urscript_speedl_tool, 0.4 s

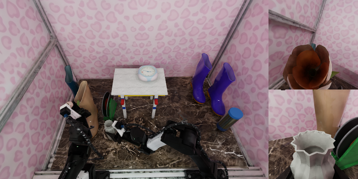R -156 776 351, -91 5 42, 42 0 91, 60. L -317 589 399, -47 -17 87, 86 -30 40, 4. Camera 892, -2 77 64, 100 2 0

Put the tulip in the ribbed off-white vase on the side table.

speedl(in_tool([0.000, 0.000, 0.000, 0.00, 0.00, 0.00]), a=5) # right
rq_move(124) # right
speedl(in_tool([0.100, 0.019, -0.013, 0.02, -0.09, 0.07]), a=5) # left
rq_move(255) # left
